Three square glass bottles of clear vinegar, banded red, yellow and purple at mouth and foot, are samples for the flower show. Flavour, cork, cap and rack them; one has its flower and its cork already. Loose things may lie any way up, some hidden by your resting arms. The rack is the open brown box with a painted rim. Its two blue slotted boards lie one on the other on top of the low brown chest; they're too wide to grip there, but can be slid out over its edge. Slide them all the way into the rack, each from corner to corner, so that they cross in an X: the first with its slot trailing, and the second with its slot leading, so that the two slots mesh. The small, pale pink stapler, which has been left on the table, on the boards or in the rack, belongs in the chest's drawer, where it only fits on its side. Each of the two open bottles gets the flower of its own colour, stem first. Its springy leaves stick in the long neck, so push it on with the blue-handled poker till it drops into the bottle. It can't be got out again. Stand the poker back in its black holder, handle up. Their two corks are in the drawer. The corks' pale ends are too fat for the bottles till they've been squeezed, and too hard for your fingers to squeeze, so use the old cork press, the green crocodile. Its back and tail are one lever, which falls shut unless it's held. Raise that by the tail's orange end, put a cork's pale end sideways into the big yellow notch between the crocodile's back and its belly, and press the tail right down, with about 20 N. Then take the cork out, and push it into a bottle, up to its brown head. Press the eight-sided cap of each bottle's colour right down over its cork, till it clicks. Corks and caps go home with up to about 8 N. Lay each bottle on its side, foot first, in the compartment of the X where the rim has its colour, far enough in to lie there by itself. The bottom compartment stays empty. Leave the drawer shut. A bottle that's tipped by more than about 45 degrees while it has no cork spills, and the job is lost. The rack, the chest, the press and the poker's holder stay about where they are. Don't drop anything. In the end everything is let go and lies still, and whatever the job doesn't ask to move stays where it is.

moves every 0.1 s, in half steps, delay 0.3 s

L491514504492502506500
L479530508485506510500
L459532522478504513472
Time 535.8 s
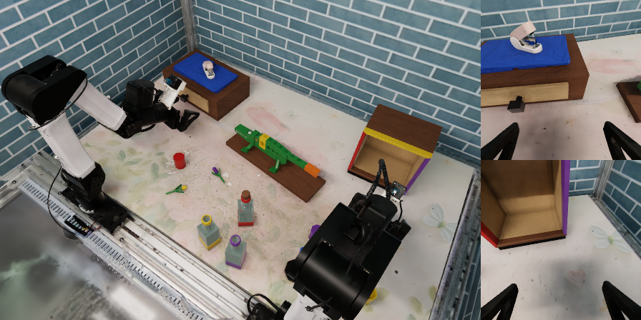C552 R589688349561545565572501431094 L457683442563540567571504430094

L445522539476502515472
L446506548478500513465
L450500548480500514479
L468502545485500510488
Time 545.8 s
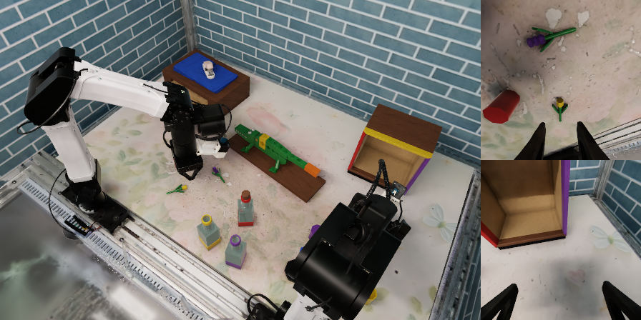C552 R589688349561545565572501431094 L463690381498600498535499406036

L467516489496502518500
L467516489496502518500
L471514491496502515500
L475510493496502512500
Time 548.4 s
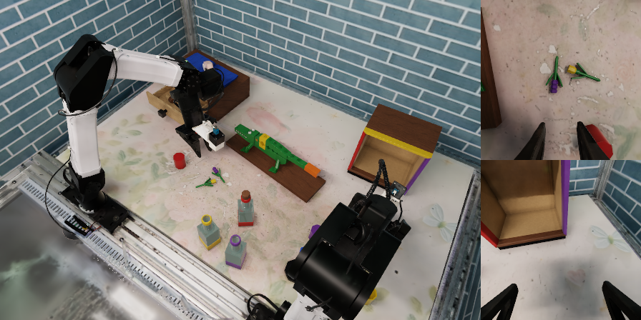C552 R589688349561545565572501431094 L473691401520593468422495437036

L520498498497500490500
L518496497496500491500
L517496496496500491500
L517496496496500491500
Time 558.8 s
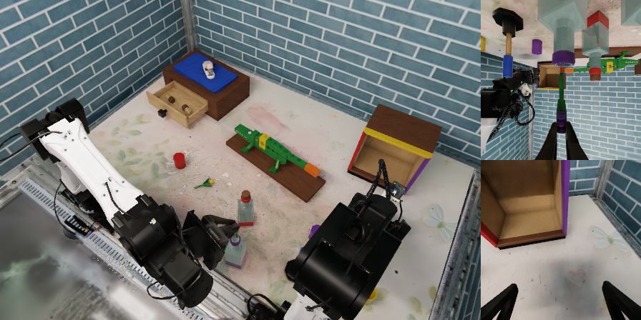C552 R589688349561545565572501431094 L495660325569546556436502577010

hold
hold
L502512496499500498500
L505524494497500495500
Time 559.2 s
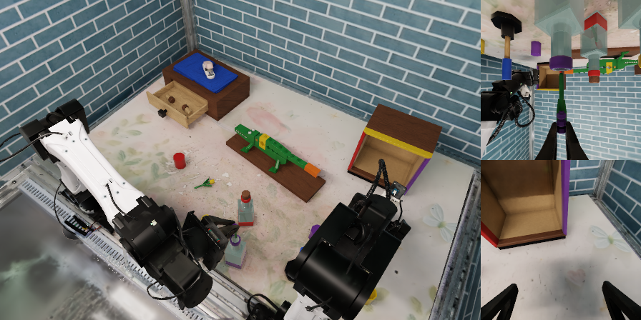C552 R589688349561545565572501431094 L495661325569546556436502577010

L505536494
L505542494
L504546492
L504550492
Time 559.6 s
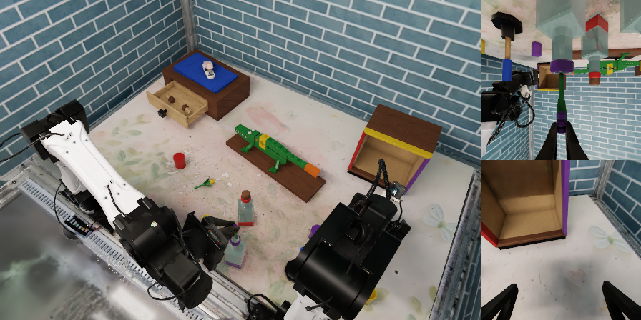C552 R589688349561545565572501431094 L495663325569546556436503577010

L504554495502500503500
L500558497505498507500
L502550496505498507500
L500544497505500507500
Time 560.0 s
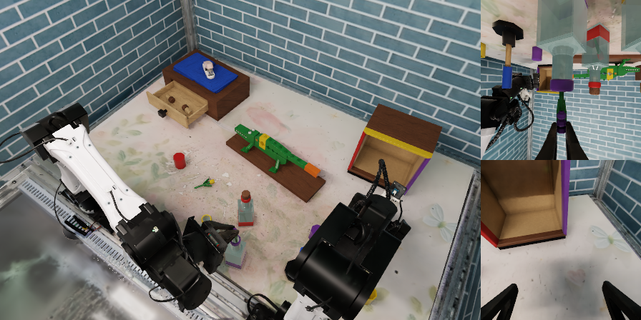C552 R589688349561545565572501431094 L494668325570545555436505577010

L500534497
L500528497
L502524496
L500524497
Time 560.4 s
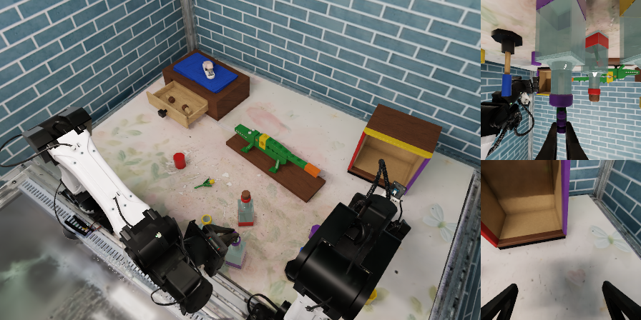C552 R589688349561545565572501431094 L494671325569546556436504577010

L500524497
L502518499
L500510500
hold
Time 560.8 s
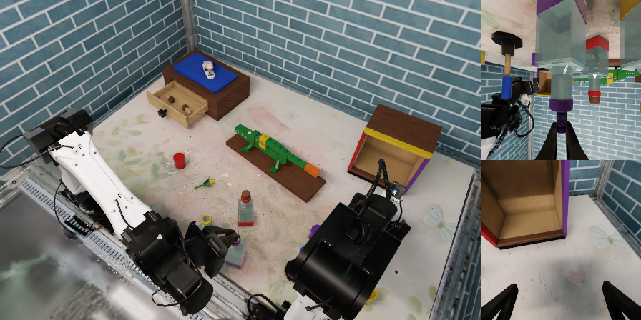C552 R589688349561545565572501431094 L495672325569546556436503577010

hold
hold
L498502501500500500520
L500500500500500500520
L500500500500500500513
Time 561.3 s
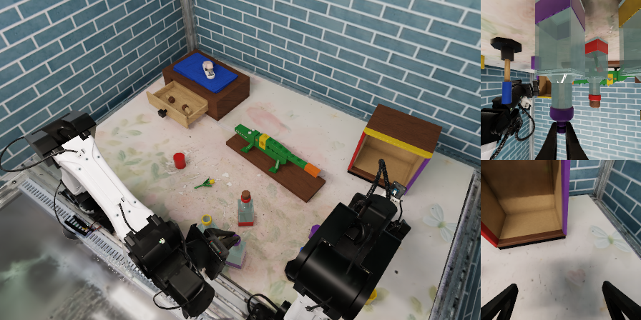C552 R589688349561545565572501431094 L495674325569546556436502577010

hold
hold
hold
L491490501501498502500
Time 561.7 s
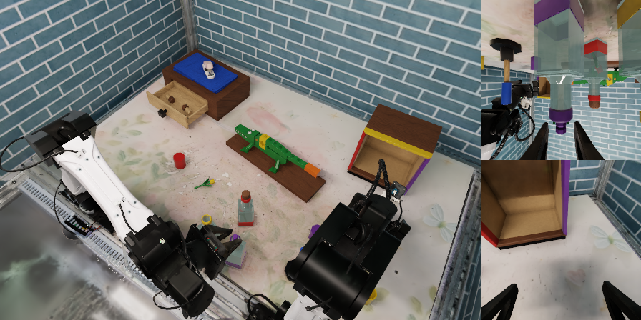C552 R589688349561545565572501431094 L495674325569546557436501577029

L481484504503496505500
L470466499503496505500
L465448493501494504500
L463448499491484501500
L462456512483472500500
L445466539468452500500
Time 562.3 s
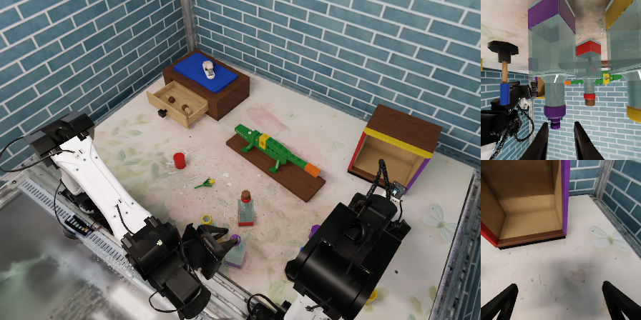C552 R589688349561545565572501431094 L492673325567547558435499576029

L425476556458440503500
L409484575448428503500
L401486588441420503500
L405482602436414496500
